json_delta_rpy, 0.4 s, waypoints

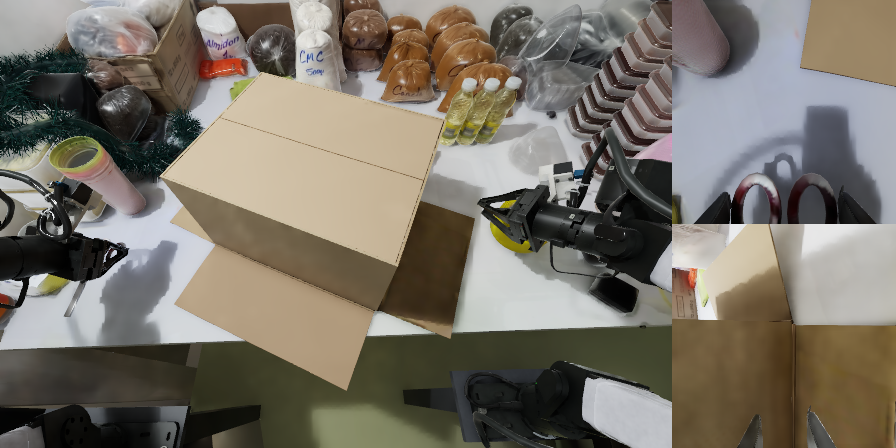R 310 -317 119, 69 46 -55, -26 -55 -79, 24. L 304 380 87, 51 -14 -85, -32 -95 -4, 60. Camera 45 -21 542, 51 -4 -86, -8 -100 -1

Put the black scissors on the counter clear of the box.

{"right": {"position": {"x": -13.3, "y": 37.3, "z": 8.3}, "rotation": {"roll": 21.6, "pitch": 0.5, "yaw": 2.2}, "grip": 0.06}, "left": {"position": {"x": -9.4, "y": -6.3, "z": -65.7}, "rotation": {"roll": -1.9, "pitch": 3.7, "yaw": 0.5}, "grip": 0.48}}
